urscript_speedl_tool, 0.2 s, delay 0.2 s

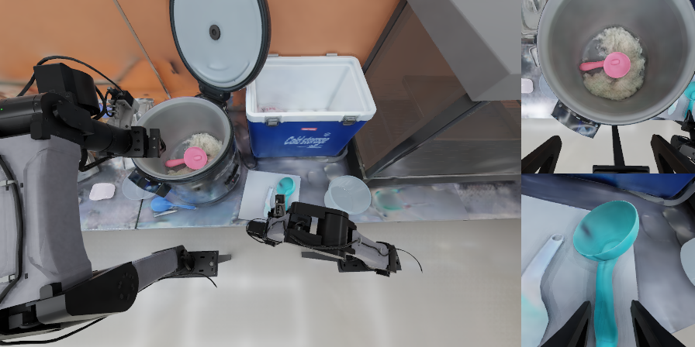R 118 814 182, 32 61 72, 94 -31 -16, 42. L -302 419 254, -1 92 40, 100 0 4, 92. Camera 882, 1 92 40, 100 -1 0

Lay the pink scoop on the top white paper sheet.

speedl(in_tool([0.142, -0.019, -0.045, 0.38, 0.12, 0.11]), a=5) # right
rq_move(139) # right
speedl(in_tool([0.024, -0.013, 0.141, -0.07, -0.24, 0.05]), a=5) # left
rq_move(46) # left
